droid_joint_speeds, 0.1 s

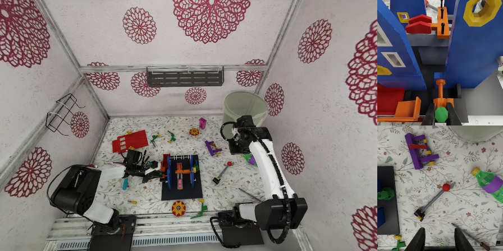R joints 0 76 79 -77 0 1, 270 -303 233, 31 -1 -95, 0 -100 1, 36. L joints -15 92 33 -6 56 60, 227 96 67, 0 -86 -51, -100 -1 1, 11. Camera -116 -46 884, 65 -3 -76, -4 -100 0

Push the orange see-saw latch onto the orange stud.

[0.00, 0.00, 0.00, 0.00, 0.00, 0.00, 0.62, -0.12, 0.01, -0.02, 0.19, -0.06, -0.18, 1.00]
